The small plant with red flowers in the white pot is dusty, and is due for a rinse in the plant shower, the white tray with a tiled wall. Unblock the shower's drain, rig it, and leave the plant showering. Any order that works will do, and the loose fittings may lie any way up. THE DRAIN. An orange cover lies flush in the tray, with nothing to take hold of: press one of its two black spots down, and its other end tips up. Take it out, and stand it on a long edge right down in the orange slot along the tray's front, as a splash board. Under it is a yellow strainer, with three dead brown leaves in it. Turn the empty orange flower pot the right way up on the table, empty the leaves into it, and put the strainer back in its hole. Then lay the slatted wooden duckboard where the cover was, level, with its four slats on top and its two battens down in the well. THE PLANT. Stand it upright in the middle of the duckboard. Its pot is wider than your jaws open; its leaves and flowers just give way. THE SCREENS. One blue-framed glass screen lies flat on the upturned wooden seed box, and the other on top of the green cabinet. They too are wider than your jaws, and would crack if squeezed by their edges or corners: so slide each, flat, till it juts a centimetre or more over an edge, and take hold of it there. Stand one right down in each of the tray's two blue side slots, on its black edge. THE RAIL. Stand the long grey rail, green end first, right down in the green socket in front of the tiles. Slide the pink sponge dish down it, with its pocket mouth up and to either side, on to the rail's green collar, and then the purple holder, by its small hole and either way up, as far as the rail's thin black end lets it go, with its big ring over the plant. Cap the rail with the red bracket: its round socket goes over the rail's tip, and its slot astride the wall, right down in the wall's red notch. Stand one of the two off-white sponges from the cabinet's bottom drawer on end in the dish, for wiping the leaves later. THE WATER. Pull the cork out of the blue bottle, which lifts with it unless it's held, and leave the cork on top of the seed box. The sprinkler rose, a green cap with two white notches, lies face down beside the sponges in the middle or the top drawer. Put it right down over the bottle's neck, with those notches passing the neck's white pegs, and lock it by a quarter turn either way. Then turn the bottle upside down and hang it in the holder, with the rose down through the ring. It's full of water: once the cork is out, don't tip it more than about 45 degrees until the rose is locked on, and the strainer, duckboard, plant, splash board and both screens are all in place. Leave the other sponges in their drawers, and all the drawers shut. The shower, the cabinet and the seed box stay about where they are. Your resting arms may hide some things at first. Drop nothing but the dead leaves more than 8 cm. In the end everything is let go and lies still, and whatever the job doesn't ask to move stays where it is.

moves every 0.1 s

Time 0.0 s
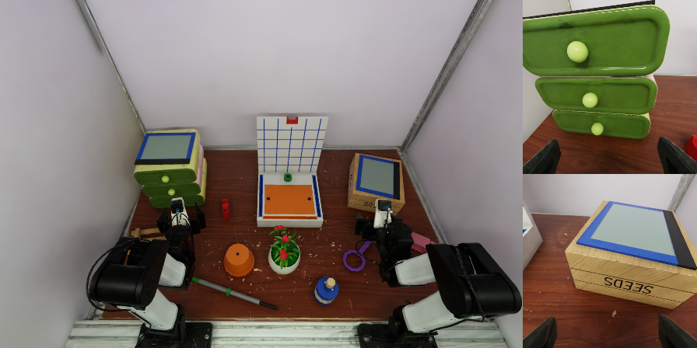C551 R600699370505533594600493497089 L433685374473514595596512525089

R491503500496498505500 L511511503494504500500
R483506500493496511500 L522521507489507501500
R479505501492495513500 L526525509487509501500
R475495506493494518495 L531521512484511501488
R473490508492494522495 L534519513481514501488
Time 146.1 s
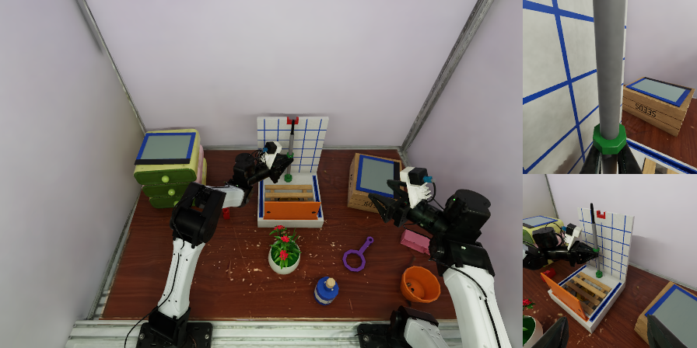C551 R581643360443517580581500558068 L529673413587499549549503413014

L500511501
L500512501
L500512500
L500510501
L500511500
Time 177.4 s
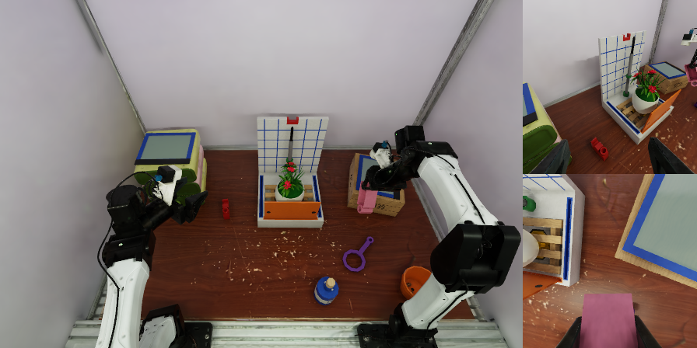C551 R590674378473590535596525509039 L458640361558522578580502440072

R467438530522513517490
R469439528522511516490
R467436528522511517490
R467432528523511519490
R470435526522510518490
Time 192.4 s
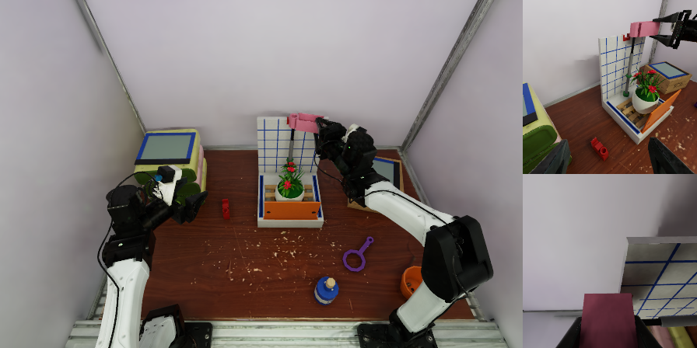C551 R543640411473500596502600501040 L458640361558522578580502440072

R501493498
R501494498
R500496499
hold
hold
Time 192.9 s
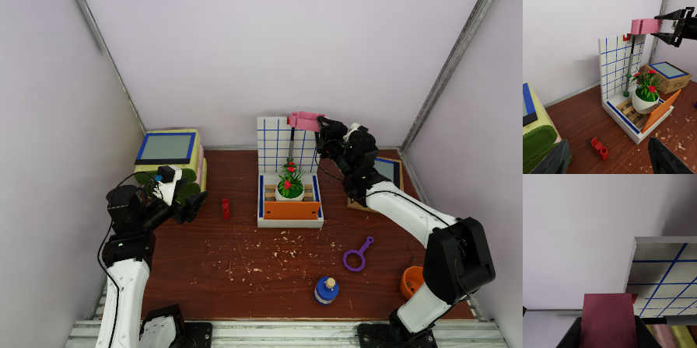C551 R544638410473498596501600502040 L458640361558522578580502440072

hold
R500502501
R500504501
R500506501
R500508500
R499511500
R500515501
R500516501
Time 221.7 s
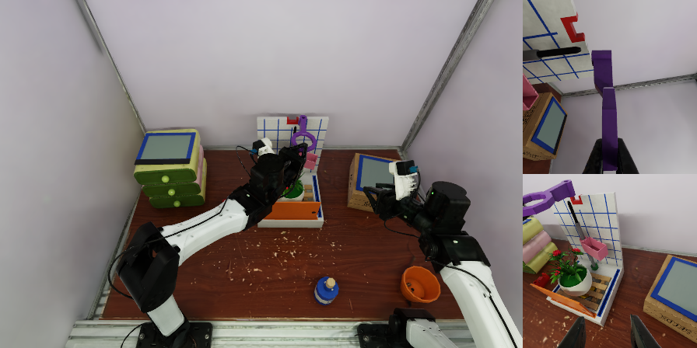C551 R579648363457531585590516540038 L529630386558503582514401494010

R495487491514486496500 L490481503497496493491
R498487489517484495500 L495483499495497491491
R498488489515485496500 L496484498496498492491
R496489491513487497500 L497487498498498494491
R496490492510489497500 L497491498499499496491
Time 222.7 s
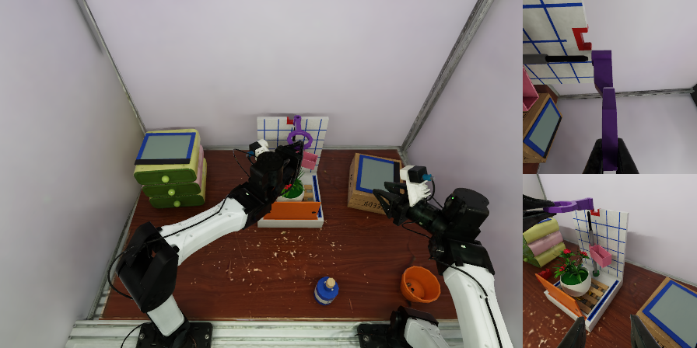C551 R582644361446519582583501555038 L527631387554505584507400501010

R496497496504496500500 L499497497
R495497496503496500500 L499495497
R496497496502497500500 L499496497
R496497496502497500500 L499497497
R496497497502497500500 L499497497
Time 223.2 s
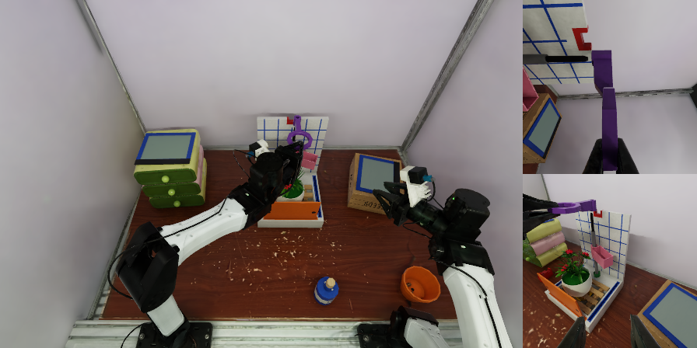C551 R582643361444518581582500557038 L527631387554504584507400501010

R497498497 L499497497
R498498498 L499495497
R499499498 L499495498
L500495498
L500498499
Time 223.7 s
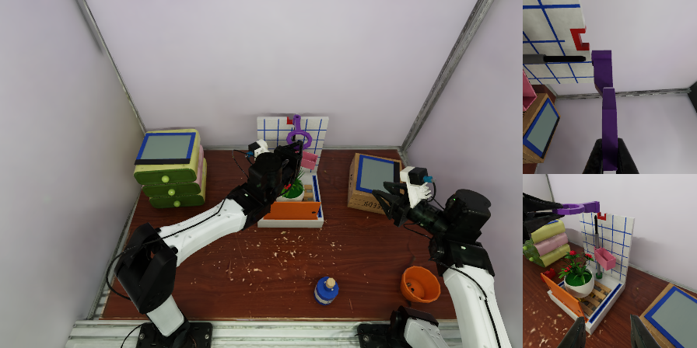C551 R581642360442516580581499559038 L526630387554503584506400500010

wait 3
L499503500
L498505499
L498505499
L499502500
hold
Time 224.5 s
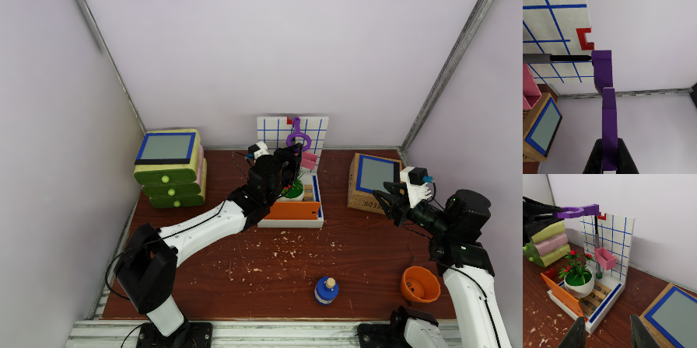C551 R581643360442516580581499559038 L526632386554504584506400501010

L500497500
L499498500
L500498500
L499498500
hold
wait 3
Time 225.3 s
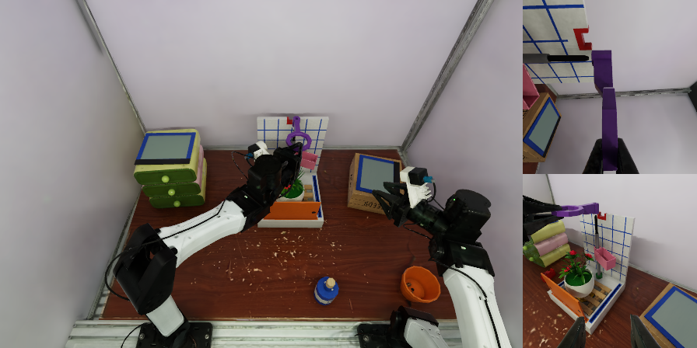C551 R581643360442516580581499559038 L526631386554503584506400500010

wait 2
L500504501499499501491
L501507500
L500509500
L501511500
L501512501
L501510501
L501511502
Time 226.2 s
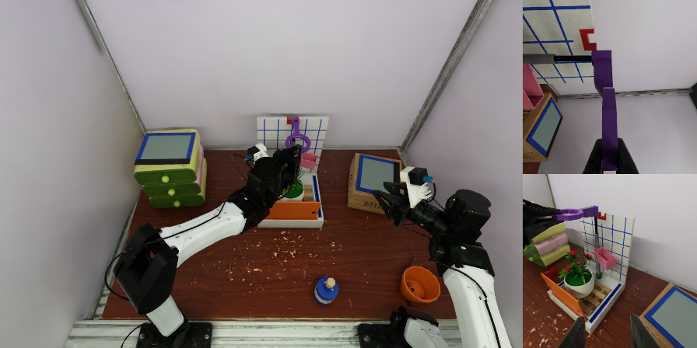C551 R581643360442516580581499559038 L526633386554503584506400500010

L500513502
L500513503
L500514503
L501515503
L502516503498500502491
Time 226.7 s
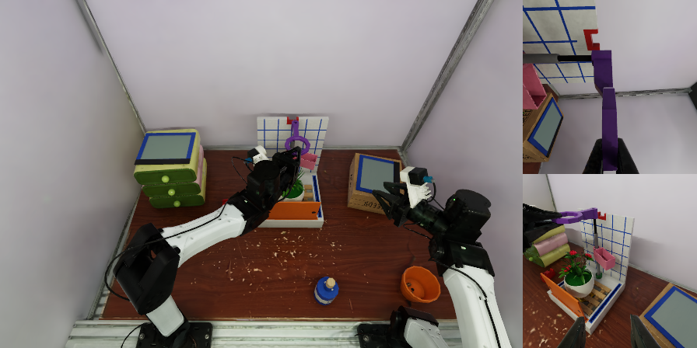C551 R581643360443516580581499558038 L525635386554503584505400500010

L502517503498500502491
L502519504498500502491
L502520504497500502491
L501522505497500502491
L502523505497500502491
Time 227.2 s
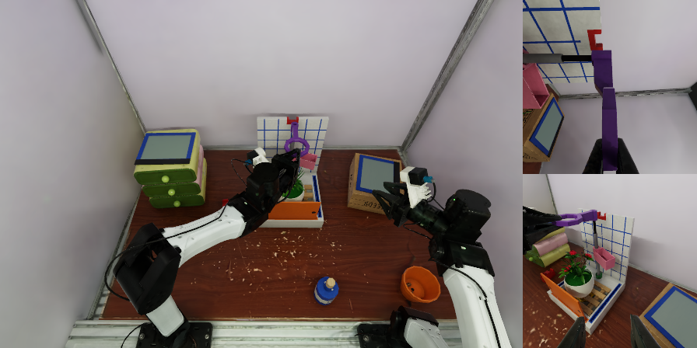C551 R581643360443516580581499558038 L525636386554502584505400500010

L502524505497500503491
L502525505496500503491
L503528506496500503491
L503529506496500503491
L503532506495500504491
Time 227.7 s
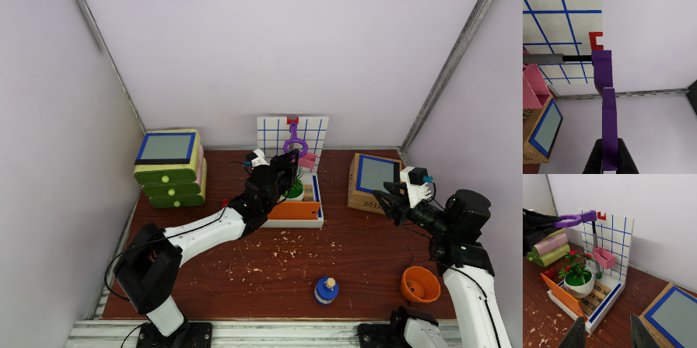C551 R581643360443516580581499558038 L524637385554500584503400498010

L504534506495500504491
L504535506494500505491
L504536506494500505491
L504536507494500505491
L504535507494500504491
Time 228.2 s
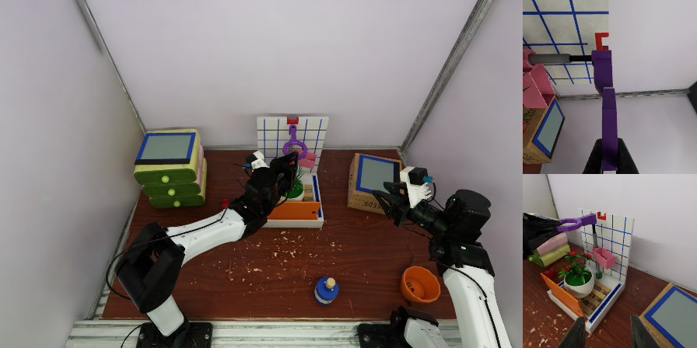C551 R581643360443516580581499558038 L524640386553501585503400499010

L504534506494500504491
L503530506495500504491
L503525506496500504491
L503524506496500504491
L503524506496500504491
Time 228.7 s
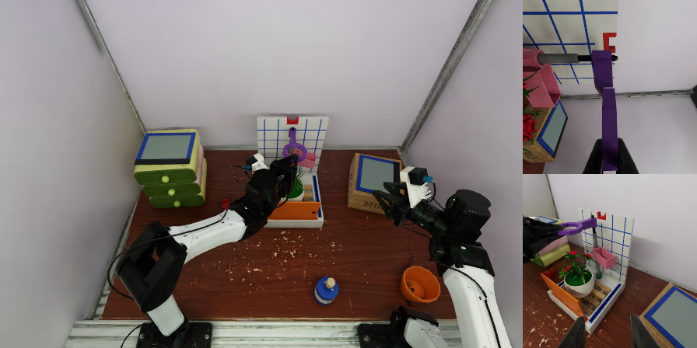C551 R581643360443516580581499558038 L524642386553502585504400500010

L503524506496500504491
L503521505496500504491
L501514503498500502491
L500507501
L500506501
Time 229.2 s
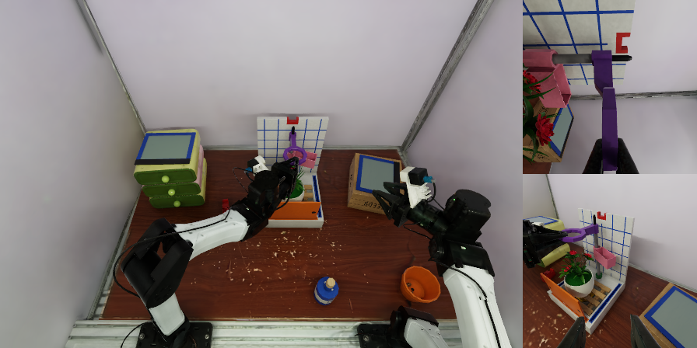C551 R581643360443516580581499558038 L525647387553505585506400502010

L501505500
L501505500
L501505500
L501505500
L501505500
L501504500
L500504500
L500504500
L500504500
L500504500
L500504500
L500504500
L500504500
L500504500
L500504500
L500504500498500501540
L500504500498500501540
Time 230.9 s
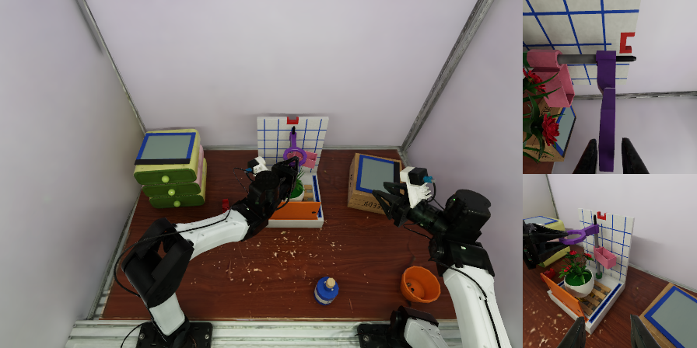C551 R581643360443516580581499558038 L525648387553506584507400503021

L500500500500500500528
L500487500503500497500
L499481500505500495500
L500480500505500495500
L500481500505500496500
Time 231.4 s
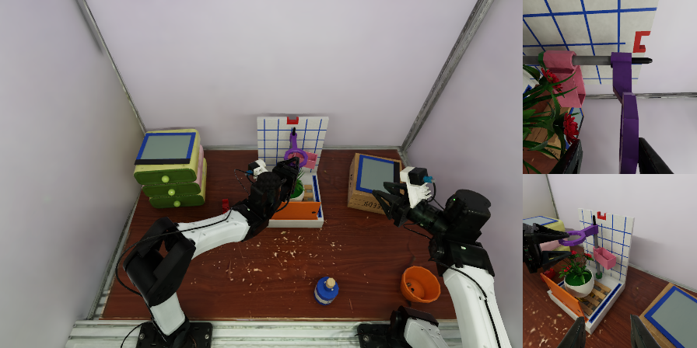C551 R581643360443516580581499558038 L525652387553511584510401506049

L492483486504500496500
L486485473503501497500
L484488471502500498500
L481490469501501502500
L480498468499502507500
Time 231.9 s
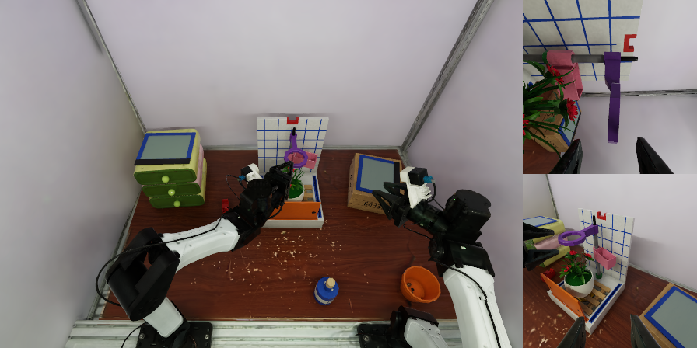C551 R581643360443516580581499558038 L519649380554509584509401505049

L479509469497502511500
L480520478494503518500
L481529487492505523500
L481536494489507528500
L478539498488508530500
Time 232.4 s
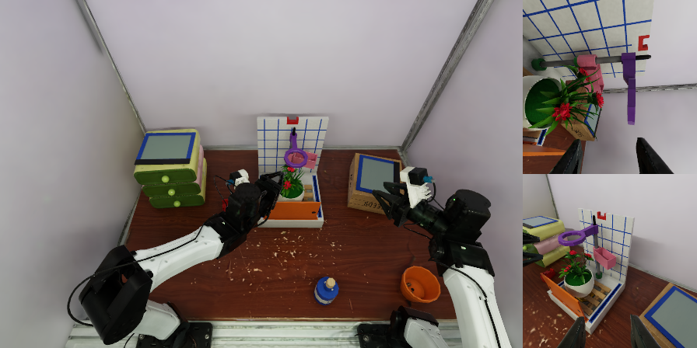C551 R581643360443516580581499558038 L511656375553525581528405511049

L477535500487509531500
L479526500488510529500
L478522501488511528500
L476526500487511529500
L473532500486511530500
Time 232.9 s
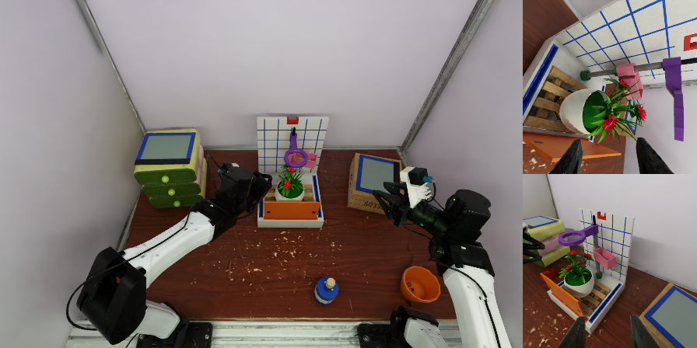C551 R581643360443516580581499558038 L501663379547551572557420519049

L472538500484512530500
L470541500484512529500
L469540500484512529500
L468539499484512528500
L468537500484512527500
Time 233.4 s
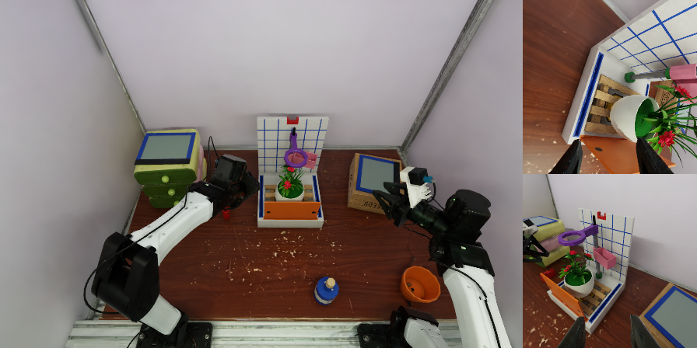C551 R581643360443516580581499558038 L491674383535573559579443523049

L466538500485512527500
L465538501485512527500
L474529497488510521500
L473528498488510521500
L470528500488510522500
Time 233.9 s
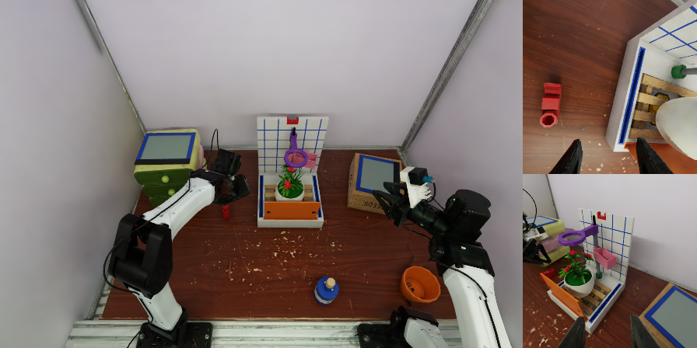C551 R581643360443516580581499558038 L481686386520588543593470519049

L474523501490508519500
L471527503490507519500
L472527502490508519500
L473525504491507518500
L476525502491506515500
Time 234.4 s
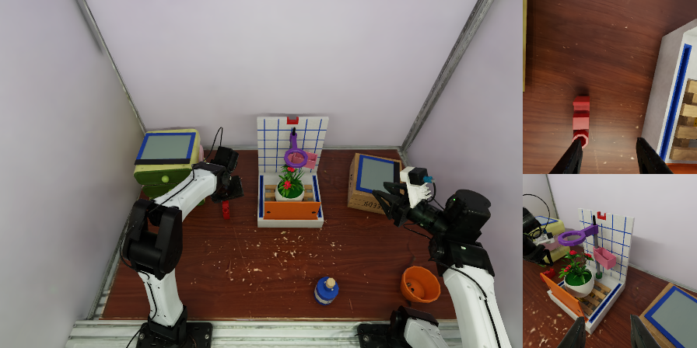C551 R581643360443516580581499558038 L473696390507594534598488514049

L481522499492505512500
L484519498493504510500
L487516498494503509500
L488514498494502508500
L489512498495502507500
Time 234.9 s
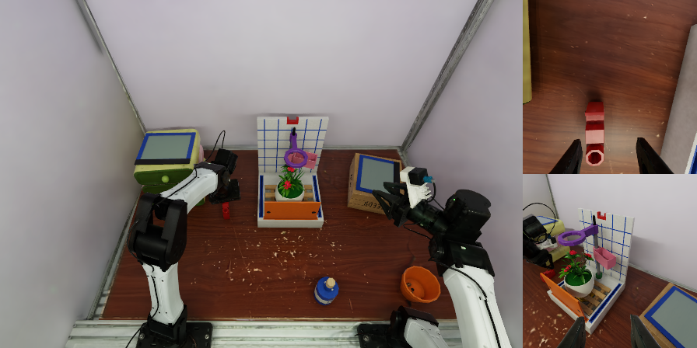C551 R581643360443516580581499558038 L470702391502595530599495511049

L489511498495502507500
L489511498495502507500
L490512498495501507500
L491511497495501506500
L491508496495501506500
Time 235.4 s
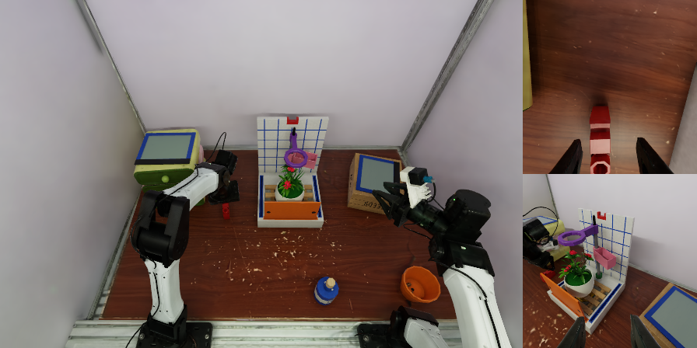C551 R581643360443516580581499558038 L468705392499596528599498510049

L492505496496501505500
L493503496496501505500
L493504495496501505500
L493504495496501505500
L494504495496500504500
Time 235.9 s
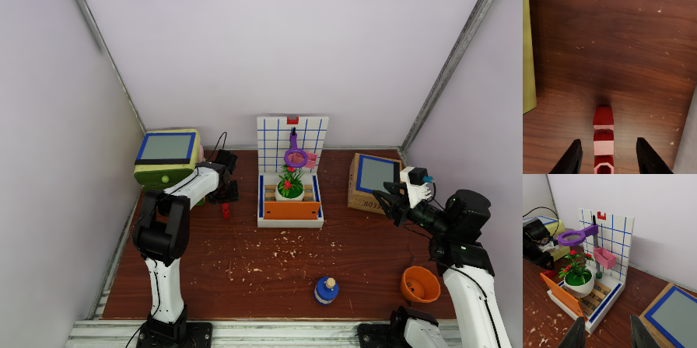C551 R581643360443516580581499558038 L467706392497596527600501509049

L496503496497500503500
L497502497
L499500499
hold
hold
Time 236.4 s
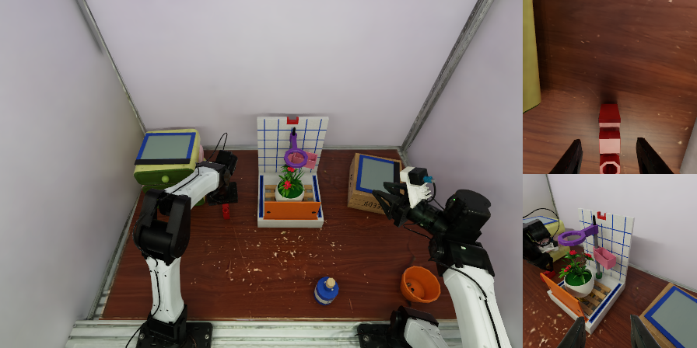C551 R581643360443516580581499558038 L466707391494597524600504509049

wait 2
L501508504
L501515507501500499500
L501518509
L500519507
L500516505
L500514503
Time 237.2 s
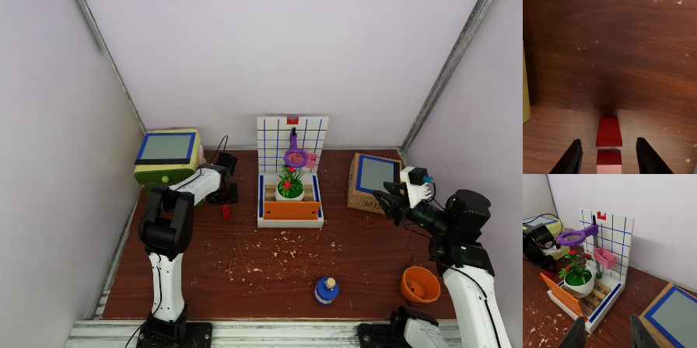C551 R581643360443516580581499558038 L466711394494597525599503510049

L500515500
L500515498
L500516497498501500500
L500516496
L499517496
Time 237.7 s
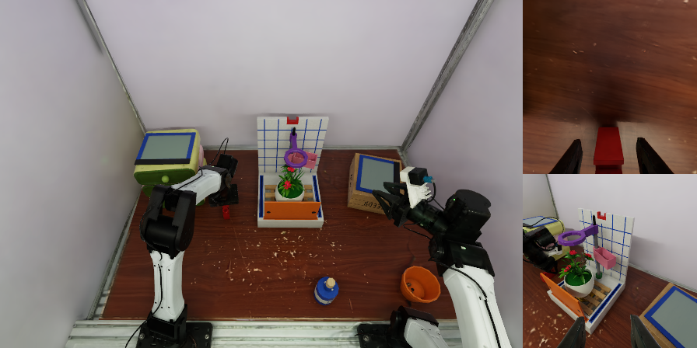C551 R581643360443516580581499558038 L466715395494597526600503509049

L499514496
L499511496
L500508496
L500508495
L500508495
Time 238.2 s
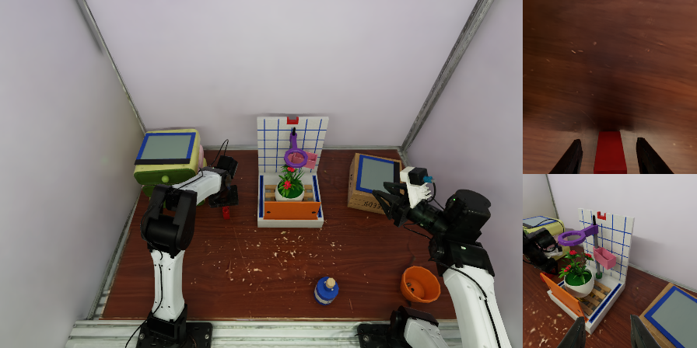C551 R581643360443516580581499558038 L466716395494597525600504509049

L500506495
L501503497
L501501499
hold
hold
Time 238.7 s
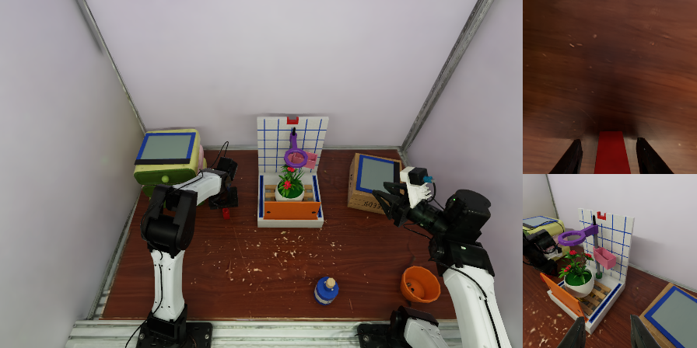C551 R581643360443516580581499558038 L466718394494597525600503509049

hold
hold
hold
L500500500499500500461
L500500500499500500461
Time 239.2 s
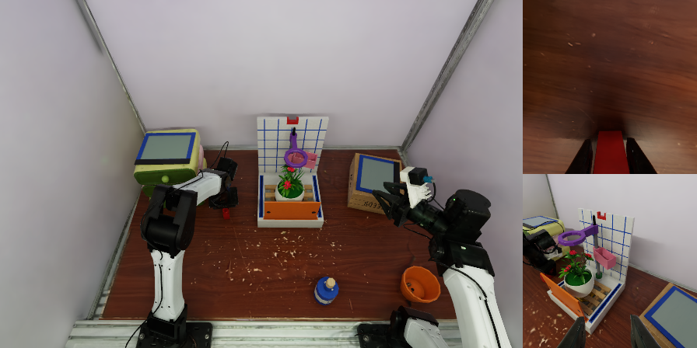C551 R581643360443516580581499558038 L466718394495597524600503509030

L500500500499500500479
L500500500499500500489
L500500500499500500489
L500500500499500500489
L499485497498500501490
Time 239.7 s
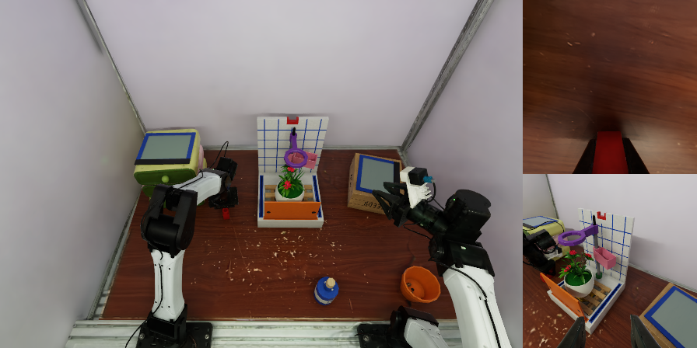C551 R581643360443516580581499558038 L466718393495597523600503509022

L499470494497500501490
L499468495
R496499501498502504500 L506459498502499496490
R492498502495504508500 L512452498505498492490
R489496502494506512500 L518440500508497488490
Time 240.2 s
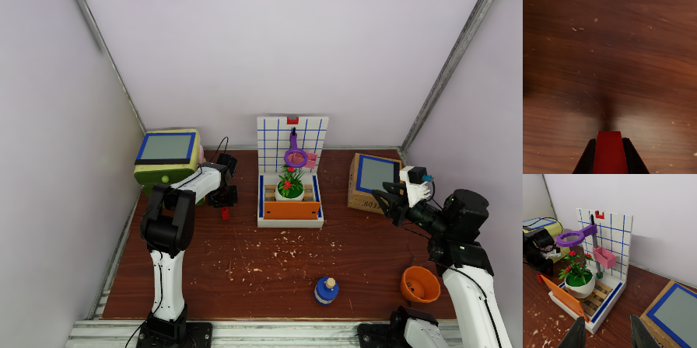C551 R581643360444517581582502557038 L466714391495598517600504508022

R491495501496506510500 L517441504510497488490
R491493500496506510500 L523440503512496484490
R489491500497506511500 L528443498512496481490
R488492500497504510500 L528450496510496481490
R486491500497505512500 L531450494511496478490
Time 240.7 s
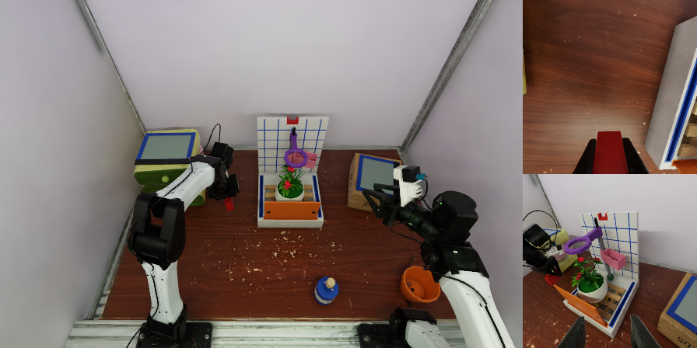C551 R574644359444516581583518553038 L472696391511596525598485513022

R485490500496506513500 L535450494513496476490
R488491500497505511500 L530459495511497480490
R489489500497506512500 L533455497513497477490
R488489500497506514500 L536451498514497474490
R483487499497506516500 L539447495515497471490
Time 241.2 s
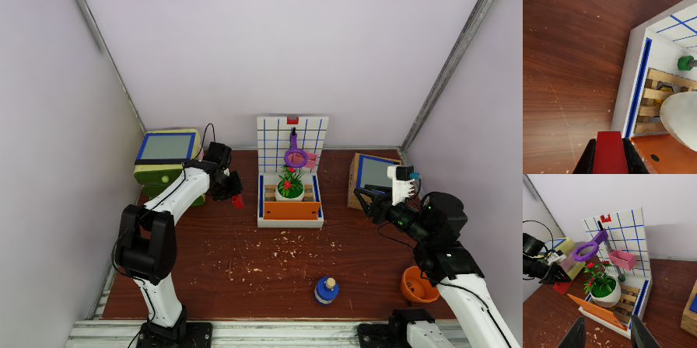C551 R567644358445515582581534548038 L480687387531589532591462516022

R482486498496506517500 L542441495516498470490
R484484500496507517506 L542437496517499469490
R485484501496508518506 L542436496517499468490
R485483501497508518500 L540436495516500467490
R486483501497508518500 L540436494516500467490
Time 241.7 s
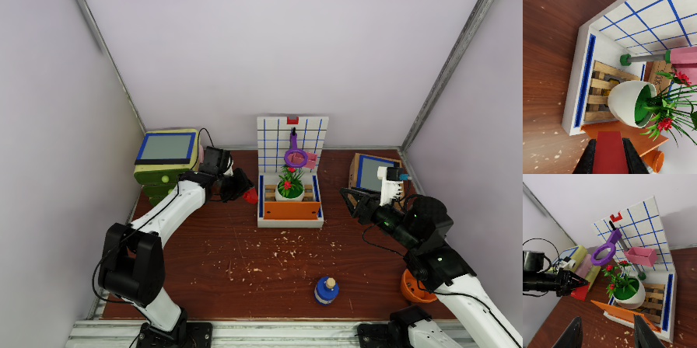C551 R557643356445512582574552542044 L492674383556572542574434514022

R487484502496508519500 L540433494517501467490
R487485503496508519500 L539430493518501467490
R486486503496508519500 L538428492518502466490
R486486502496507519500 L536426491519502465490
R487485502496507519500 L534425489519502465490
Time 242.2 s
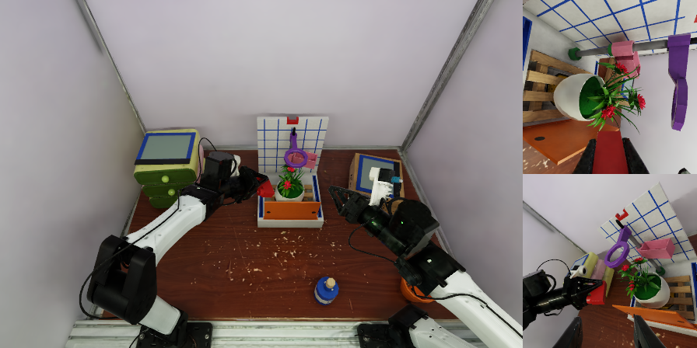C551 R549642355447509584564569534044 L504662381574546549549413508022

R488485502496507520500 L533423487519503464490
R488485501496507520500 L531422486519503464490
R493486501498506515500 L521431489517502472490
R494486501498506516500 L518431487517502471490
R492486501497506517500 L516433486517502470490
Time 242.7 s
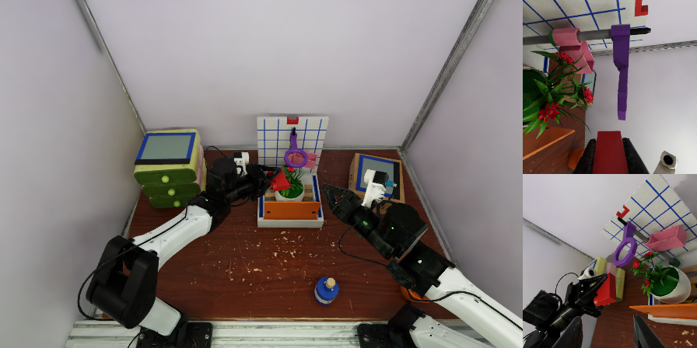C551 R544642354450506586553581525044 L513650379584518552521402500022

R488486499497505518500 L518437483517502468490
R492488500498504514500 L513446485514501474490
R494486500499504514500 L510451487513500474490
R494486500499504514500 L506455488512500475490
R492486499499503514500 L506458488511500475490
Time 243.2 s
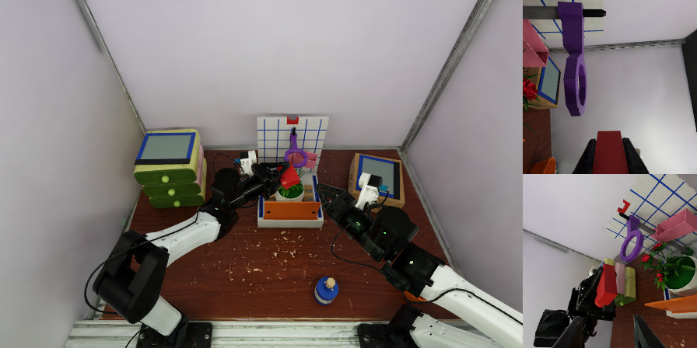C551 R538642353451504587542589519044 L520640376586493551496400492022

R495488500500503511500 L503463488510500480490
R496488501500502510500 L502467488509500483490
R495489501501502509500 L501471488508500485490
R492490501501501508500 L503476488507501487490
R491490500501500507500 L504482488506501488490
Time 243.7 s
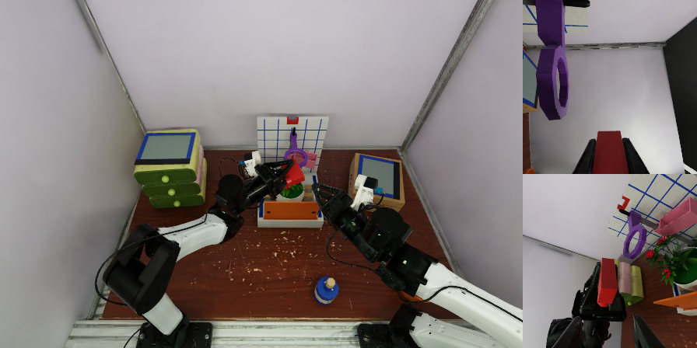C551 R535642353452504588536592516044 L522637375584482551485402490022

R492490500501500507500 L505483488505501488490
R494488500501500507500 L503482488505501488490
R496487500502501506500 L500480489506501490490
R498487500502501505500 L497478489506501491490
R498486500503501505500 L496477489506500492490
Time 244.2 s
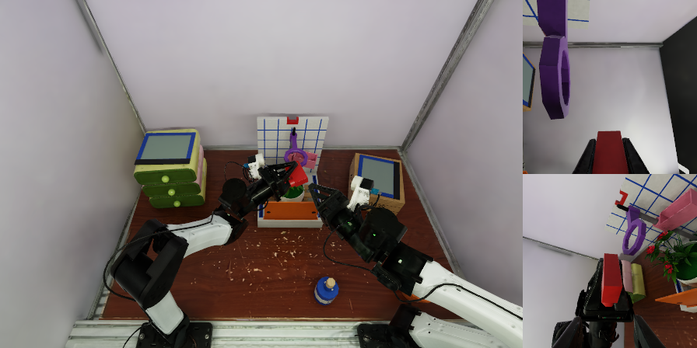C551 R534643353452504588533593514044 L524639375584478550481402491022

R499486500503501505500 L496479490506500492490
R499485500503500504500 L497480490506500493490
R499487499503500503500 L497481490505501494490
R499489500502500503500 L498483492505501495490
R499491500 L497486494504500496490
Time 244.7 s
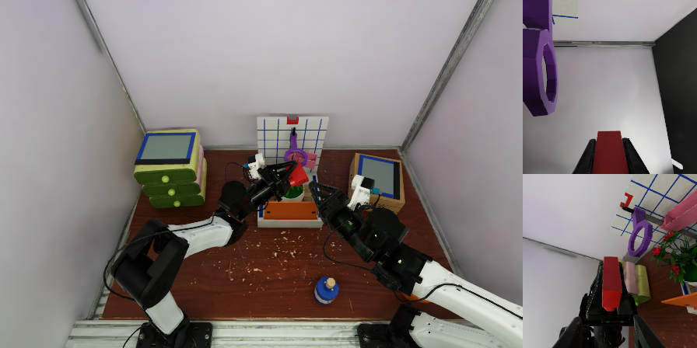C551 R533640353453501588530594516044 L524635373582473550476404488022

R500495500 L497489496503500498490
L498493497
L499495498
L499496498
hold
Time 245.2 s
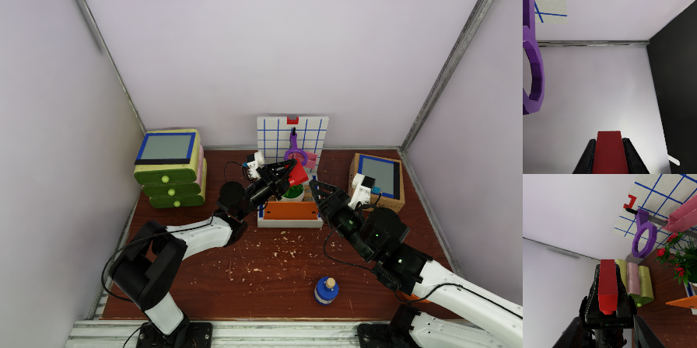C551 R533639354453500588529594516044 L523633372582470549474405486022

hold
L501502501
L501503501
L501503501
L501503501
L501502501
L501502501
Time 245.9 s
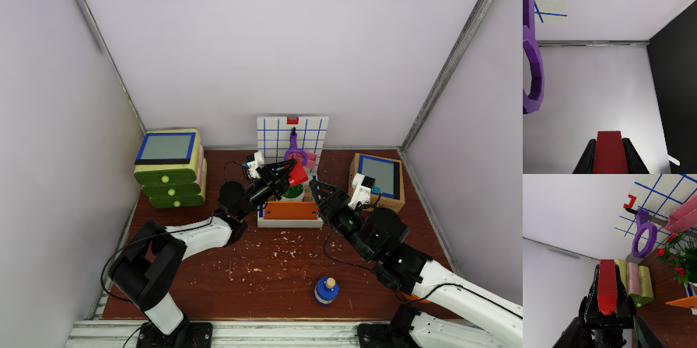C551 R533639354453500588529594516044 L523633372582470549474405486022

hold
R496500506500499500500
R492498513500498500500
R492497512
R492495513
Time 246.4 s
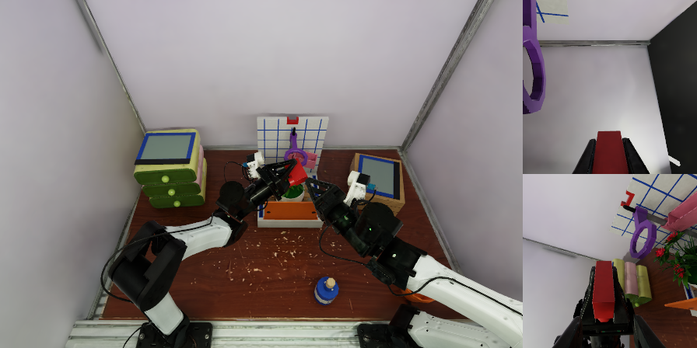C551 R531641356452502588531594515044 L523633372582471549474404486022

R493493511
R494493513
R495494510
R496494509
R495493508
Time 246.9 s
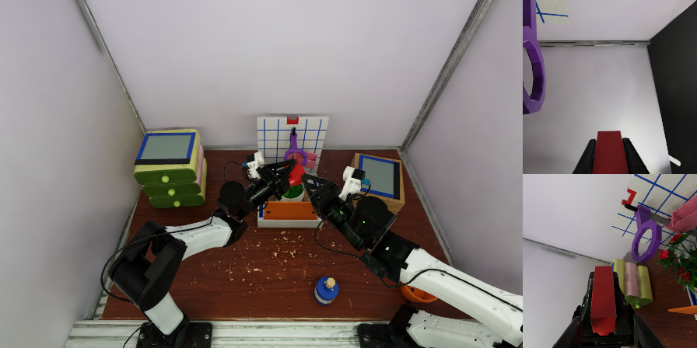C551 R529641360452502587531594515044 L523633372582471549474404486022

R496493508
R496495509
R496495509501499501500
R497495508
R498495505
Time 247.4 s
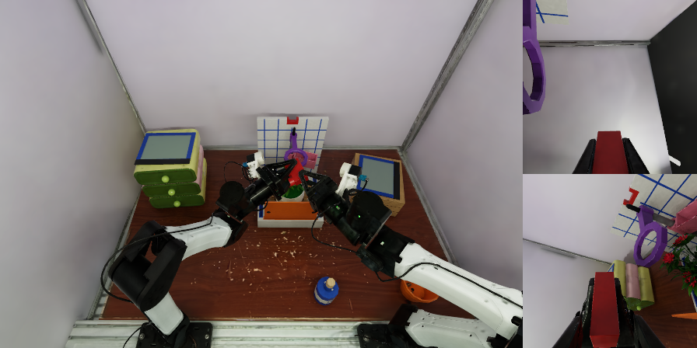C551 R528641363451502587531594515044 L523633372582471549474404486022

R499495503
R499496502
R499495503
R499496503
R500496502
R500497501
